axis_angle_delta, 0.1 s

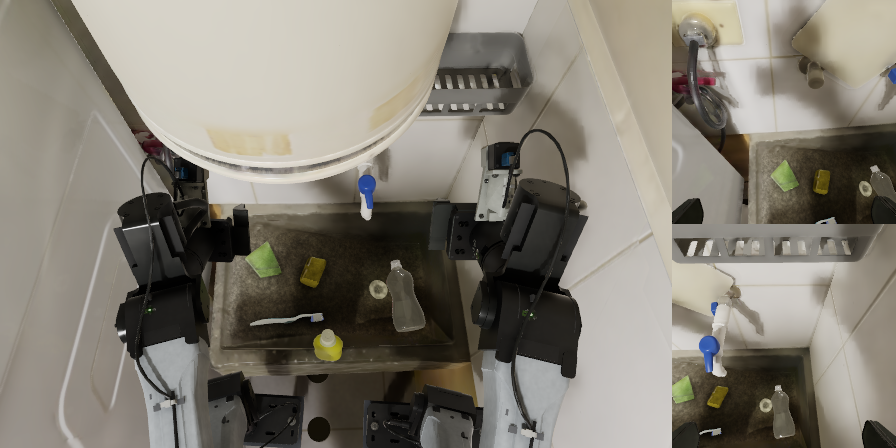R 271 -175 539, 81 3 -59, 5 -100 2, 92. L 273 201 478, 83 0 -56, 1 -100 1, 92. Camera -42 4 1097, 44 1 -90, 6 -100 1

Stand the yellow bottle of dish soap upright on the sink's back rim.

right position: -0.6 2.0 -2.9; rotation: 0.19 0.67 -0.71 4.1
